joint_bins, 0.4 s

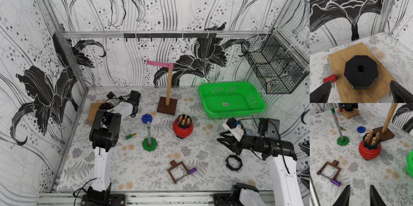R joints -14 50 53 -62 -49 -51, 210 -226 240, 50 65 -57, 79 -62 -1, 32. L joints -15 126 89 -30 -61 -63, 491 332 103, 42 81 -41, 89 -46 -1, 91. Camera -143 68 919, 63 0 -78, -1 -100 0

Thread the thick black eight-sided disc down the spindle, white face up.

128 128 128 128 128 128 90 139 137 119 168 134 150 254
